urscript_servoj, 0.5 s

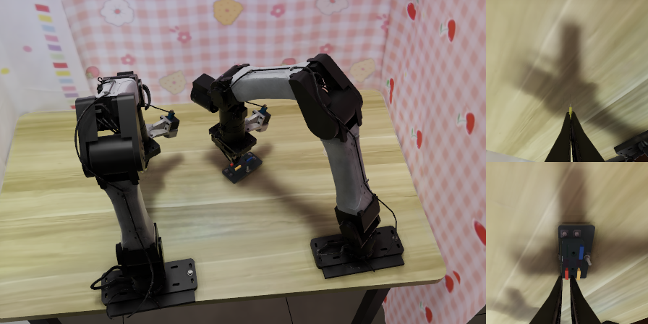R joints 40 112 81 -59 0 98, 274 2 42, 0 0 -100, -84 -54 0, 13. L joints -1 95 63 -58 0 56, 281 223 57, -1 0 -100, -85 -53 1, 3. Camera -480 116 980, 61 -11 -78, -18 -98 0
servoj([0.7042, 1.9550, 1.4090, -1.0229, 0.0036, 1.7047]) # right
rq_move(221) # right
servoj([-0.0247, 1.6621, 1.1005, -1.0203, 0.0036, 0.9803]) # left
rq_move(247) # left

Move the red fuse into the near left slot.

servoj([0.7023, 1.9860, 1.4069, -1.0214, 0.0067, 1.7029]) # right
rq_move(222) # right
rq_move(255) # left
